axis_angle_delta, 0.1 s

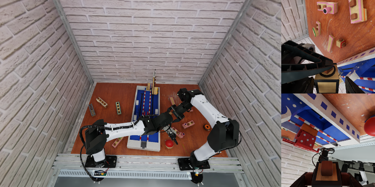R 234 -137 192, -23 61 -76, -79 -58 -22, 57. L 231 -127 192, 58 -54 -61, -22 61 -76, 51. Camera -118 50 890, 63 1 -78, 2 -100 1

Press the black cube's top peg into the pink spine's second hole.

right rotation: -0.22 0.98 0.03 0.1; gripper: 1.6
left position: 0.0 -0.4 0.2; rotation: -0.57 0.36 -0.74 1.4; gripper: 5.2
